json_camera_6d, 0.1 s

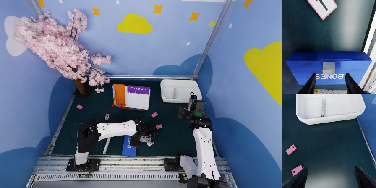R 301 123 783, 13 -3 99, 98 17 -12, 79. L -40 321 809, -12 62 77, -9 77 -63, 50. Camera 894, 1 -63 -78
{"right": {"position": [0.301, 0.123, 0.783], "rotation": [0.160, -0.986, -0.047, 0.979, 0.165, -0.122], "gripper": 0.079}, "left": {"position": [-0.040, 0.321, 0.809], "rotation": [0.989, 0.145, 0.042, -0.086, 0.769, -0.634], "gripper": 0.050}}

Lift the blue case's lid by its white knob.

{"right": {"position": [0.301, 0.123, 0.783], "rotation": [0.160, -0.986, -0.047, 0.979, 0.165, -0.122], "gripper": 0.080}, "left": {"position": [-0.035, 0.330, 0.822], "rotation": [0.992, 0.127, 0.022, -0.085, 0.773, -0.628], "gripper": 0.051}}
